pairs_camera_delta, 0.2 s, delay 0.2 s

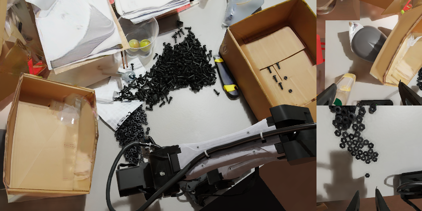R 2 211 837, -5 37 93, 93 -33 18, 21. L -399 144 617, -22 -4 97, 84 -51 17, 92. Camera 932, 0 -34 -94

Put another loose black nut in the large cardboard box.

R: position x=+3 y=+20 z=+19 rotation rx=+2.0 ry=-0.1 rz=+2.3 grip=-1 | L: position x=+0 y=+0 z=+0 rotation rx=+0.1 ry=+0.0 rz=+0.0 grip=+1
